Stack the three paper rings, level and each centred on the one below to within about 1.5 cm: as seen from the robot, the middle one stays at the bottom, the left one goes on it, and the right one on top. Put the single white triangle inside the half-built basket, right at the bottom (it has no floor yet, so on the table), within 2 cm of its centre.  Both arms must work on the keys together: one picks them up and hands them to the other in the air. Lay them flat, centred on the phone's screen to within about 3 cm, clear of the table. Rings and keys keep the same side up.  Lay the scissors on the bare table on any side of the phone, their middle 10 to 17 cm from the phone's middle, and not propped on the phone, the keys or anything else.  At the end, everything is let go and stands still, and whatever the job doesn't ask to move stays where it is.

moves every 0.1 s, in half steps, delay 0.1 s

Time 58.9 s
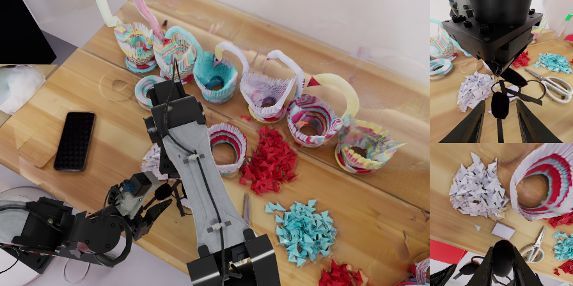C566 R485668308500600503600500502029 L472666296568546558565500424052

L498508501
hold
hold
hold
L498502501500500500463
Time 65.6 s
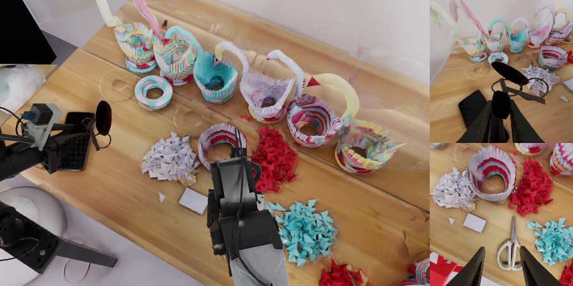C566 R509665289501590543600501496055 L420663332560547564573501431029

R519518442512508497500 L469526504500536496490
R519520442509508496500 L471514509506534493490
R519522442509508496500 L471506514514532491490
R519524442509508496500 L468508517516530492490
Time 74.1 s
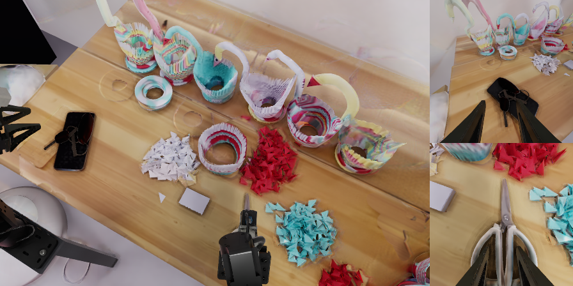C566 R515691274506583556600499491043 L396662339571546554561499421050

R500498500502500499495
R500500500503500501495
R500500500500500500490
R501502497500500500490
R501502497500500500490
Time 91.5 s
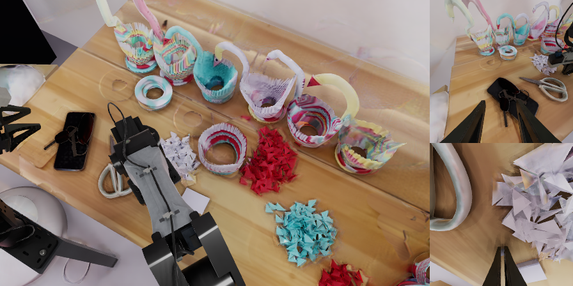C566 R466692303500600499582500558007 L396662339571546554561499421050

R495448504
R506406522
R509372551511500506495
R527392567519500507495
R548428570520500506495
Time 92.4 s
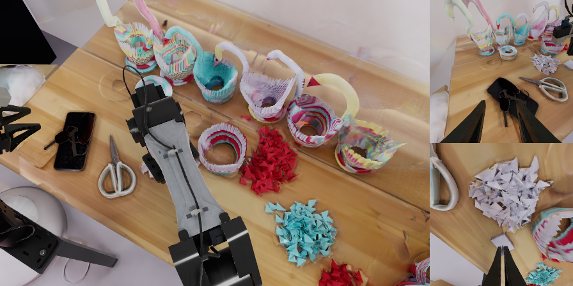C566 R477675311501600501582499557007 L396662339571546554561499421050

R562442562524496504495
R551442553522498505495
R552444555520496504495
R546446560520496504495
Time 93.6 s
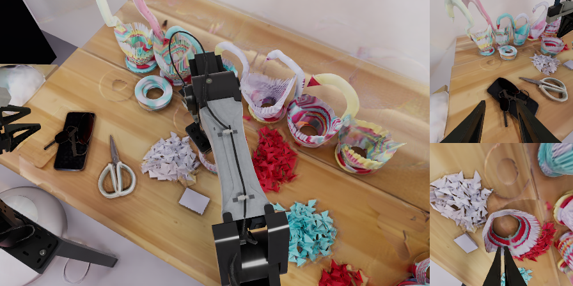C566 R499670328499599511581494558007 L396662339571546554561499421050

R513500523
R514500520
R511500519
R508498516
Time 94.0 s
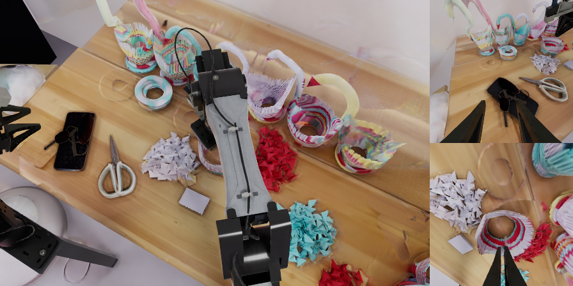C566 R501670330499599511581494558007 L396662339571546554561499421050

R504498514
R501498511
R500496509
R500496509
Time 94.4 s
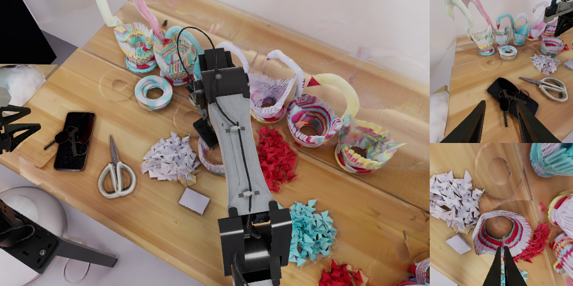C566 R502670330499599511581494559007 L396662339571546554561499421050

R500496509
R499498507
R498500505
hold
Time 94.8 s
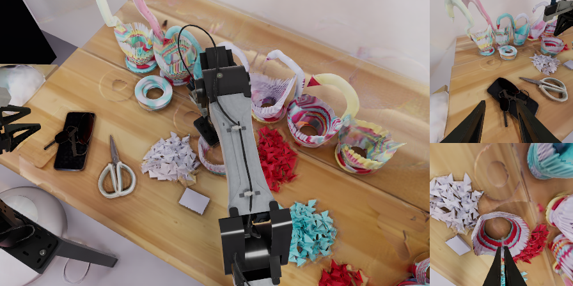C566 R502670331498599512581494558007 L396662339571546554561499421050

hold
hold
R499510498
R501522497497500499495
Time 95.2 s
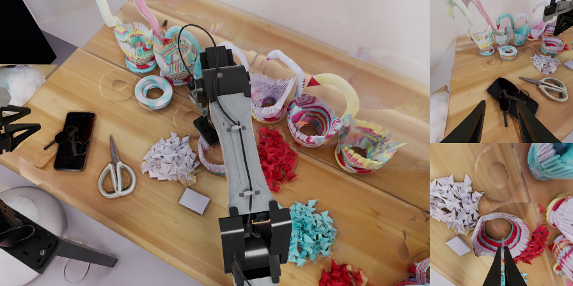C566 R502670332498599513581494558007 L396662339571546554561499421050

R501542493
R503548492495500498495
R503554488492500497495
R502544490495500498495
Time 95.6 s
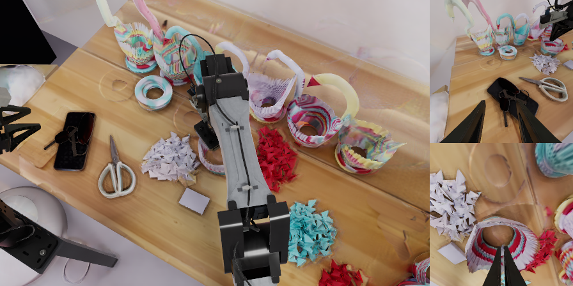C566 R502678332498599511581495558006 L396662339571546554561499421050

R503532492
R504534489493500499495
R502534495495500498495
R502540495493500499495
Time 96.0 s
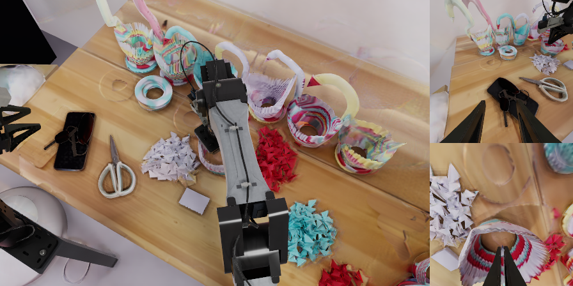C566 R502682332498599510581495559006 L396662339571546554561499421050

R501542493492500497495
R503534492493500499495
R502526495
R501522497
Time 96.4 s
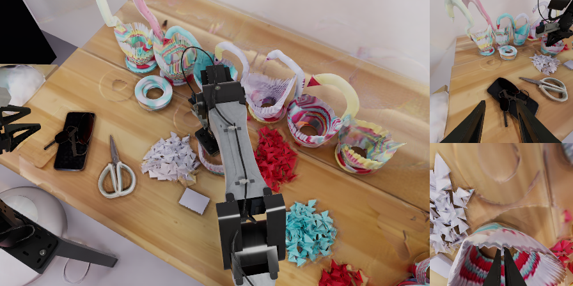C566 R502686332499600508581497559006 L396662339571546554561499421050

R503528496495500498495
R503532492492500497495
R503528492495500498495
R501512497
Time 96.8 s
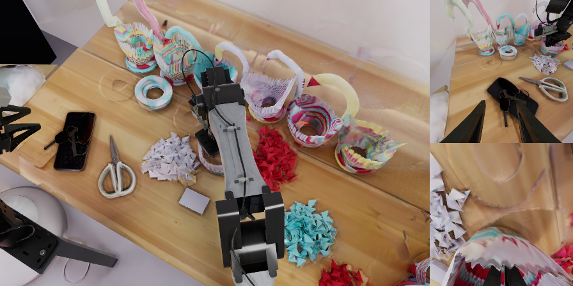C566 R502690332499600505581498559006 L396662339571546554561499421050

hold
R503500496
R503502496
R503500496
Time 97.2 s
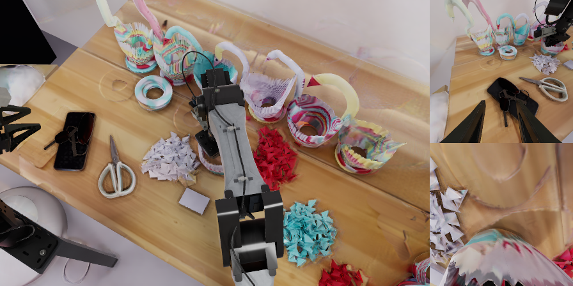C566 R502690332499600506581497559006 L396662339571546554561499421050

R502500495
R501496497
R502492499
R501492502
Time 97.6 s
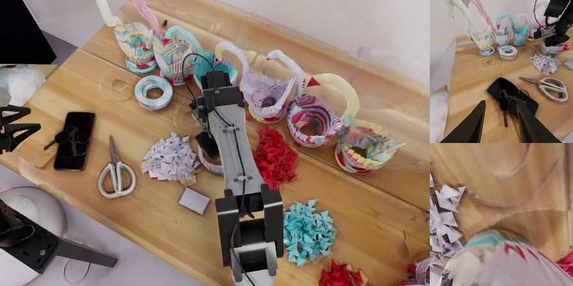C566 R502691331499600505581498559006 L396662339571546554561499421050

R501490502
R501490502
R501490502
R501490502
R501492502
R501492502
R501492502
R499492503
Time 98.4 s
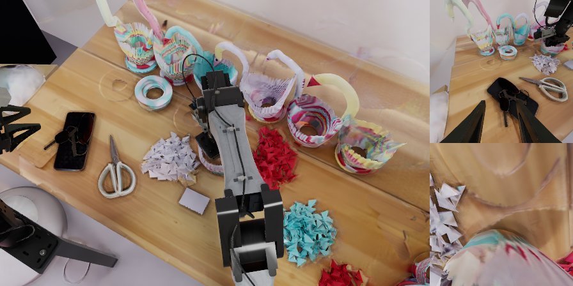C566 R502691331499600505581498559006 L396662339571546554561499421050

R499492503
R499494503
R499496503
hold
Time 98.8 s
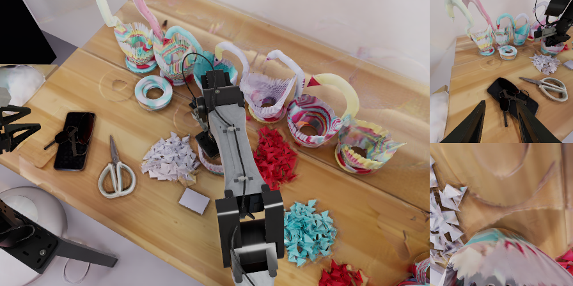C566 R502690331499600505581498559006 L396662339571546554561499421050

R501500502500500500514
R498500501500500500510
R498500501500500500506
R501500502
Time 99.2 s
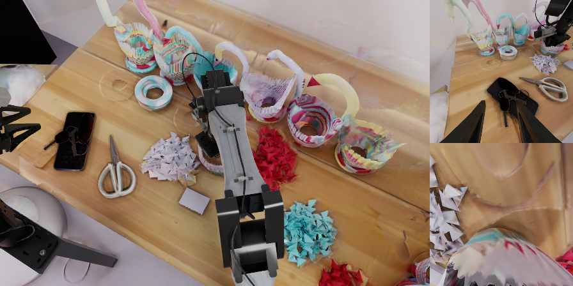C566 R502690331499600505581498559016 L396662339571546554561499421050

hold
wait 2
R498484505503500501500
R498470510
R498448514509500500500
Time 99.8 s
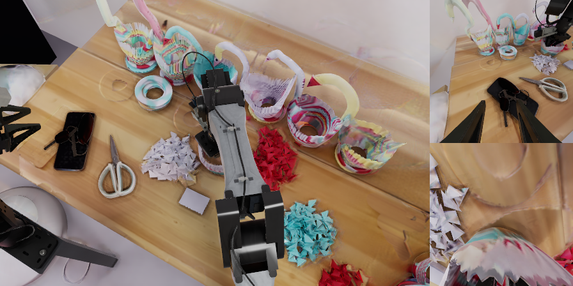C566 R502688332499600506581497559016 L396662339571546554561499421050

R498438519514500502500
R499424507512500503500
R499390503517500503500
R505368497521500503500
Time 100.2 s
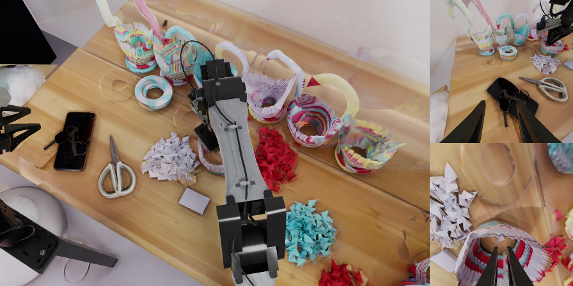C566 R502679332498600510581496559016 L396662339571546554561499421050

R511364490523500502500
R529400469514500502500
R542446452503500501500
R546486443493500499500
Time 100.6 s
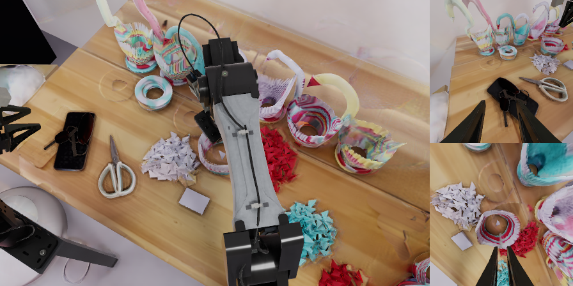C566 R504659330497598521581490558016 L396662339571546554561499421050

R539508451490500498500
R523514465491498500500
R517510470494498501500
R516504473
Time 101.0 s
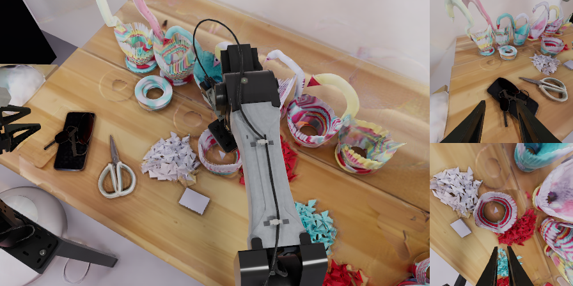C566 R510657323498598518581491557016 L396662339571546554561499421050

R514502474
R512502479
R510504480
R509508481
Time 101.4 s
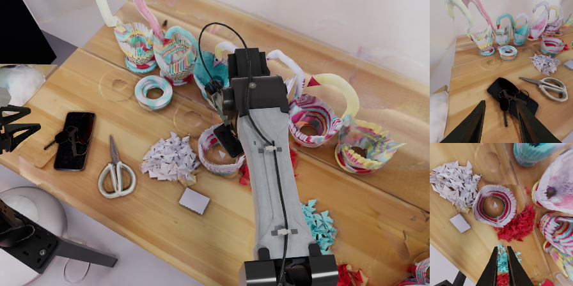C566 R513655320498598519581491557016 L396662339571546554561499421050

R510508478
R509508481
R504508485
R499510489
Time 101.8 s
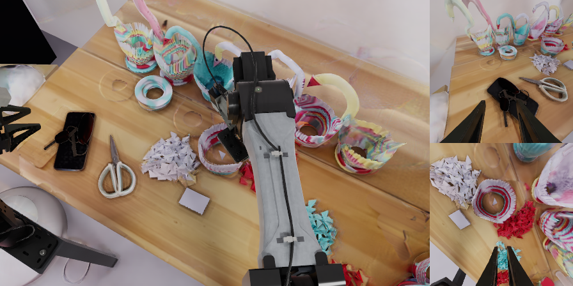C566 R515654318498598519581490557016 L396662339571546554561499421050

R497512493
R497514493
R497512493
R497512493
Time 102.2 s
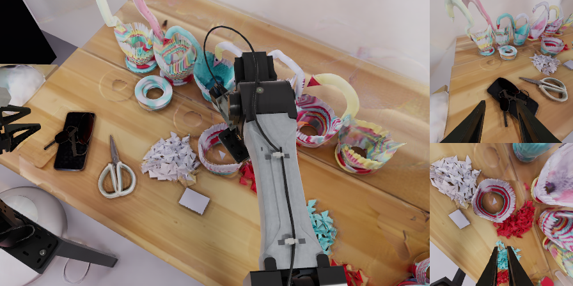C566 R515654318498598519581490557016 L396662339571546554561499421050

R497510493
R498506496
hold
hold
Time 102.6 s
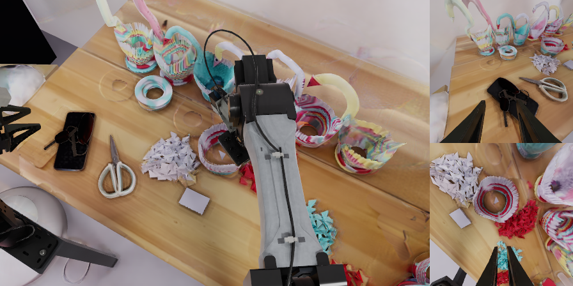C566 R514656317497598517581492558016 L396662339571546554561499421050

hold
hold
hold
hold
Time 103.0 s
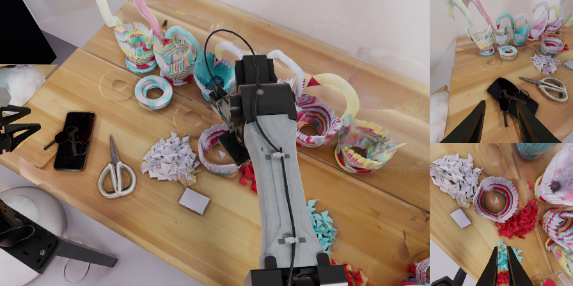C566 R514656317497598517581492558016 L396662339571546554561499421050

hold
hold
hold
hold
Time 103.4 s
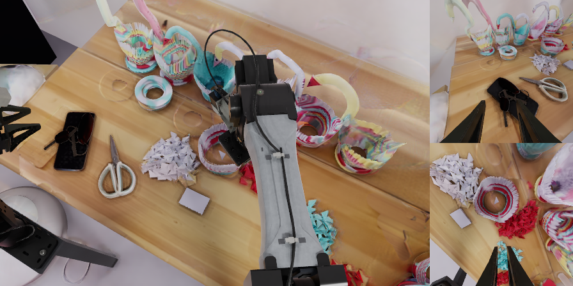C566 R514656317497598517581492558016 L396662339571546554561499421050

hold
hold
hold
hold
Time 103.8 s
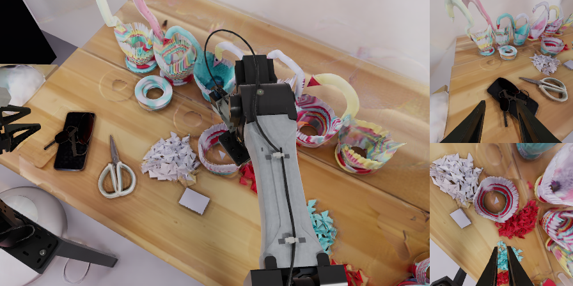C566 R514656317497598517581492558016 L396662339571546554561499421050

done
